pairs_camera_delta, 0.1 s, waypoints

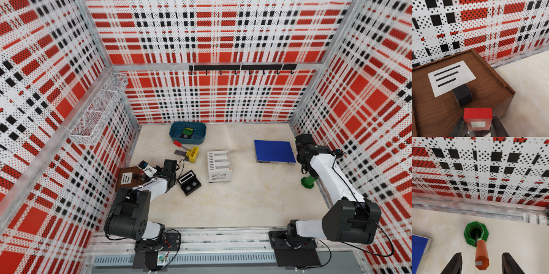R 530 149 785, 72 33 60, 18 76 -63, 38. L -322 194 871, -87 -5 49, 38 -70 60, 21. Camera 896, 0 -65 -76

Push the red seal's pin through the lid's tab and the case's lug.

R: position x=+0 y=+0 z=+0 rotation rx=+0.0 ry=-0.5 rz=-0.2 grip=+1 | L: position x=+1 y=+3 z=+5 rotation rx=+0.6 ry=+0.3 rz=-0.1 grip=-21
